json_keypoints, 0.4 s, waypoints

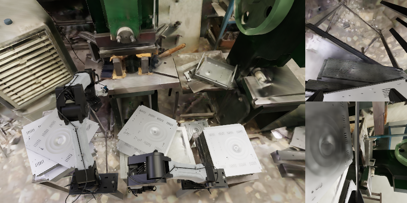R 150 -39 -43, 92 -27 -29, 23 -22 95, 2. L 427 329 -4, -10 18 -98, -72 -69 -5, 82. Camera -123 0 880, 54 -3 -84, -4 -100 1
{"right": {"points": [39.7, -6.5, -8.7, 147.5, -36.4, -53.5, 152.6, -41.1, -32.5]}, "left": {"points": [438.3, 307.9, 113.6, 389.5, 293.8, -6.6, 463.6, 364.3, -1.3]}}

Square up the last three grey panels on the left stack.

{"right": {"points": [42.3, -7.5, -5.6, 154.9, -31.9, -40.7, 158.4, -35.2, -21.3]}, "left": {"points": [426.1, 307.3, 102.9, 365.0, 296.1, -11.8, 438.1, 367.6, -12.2]}}
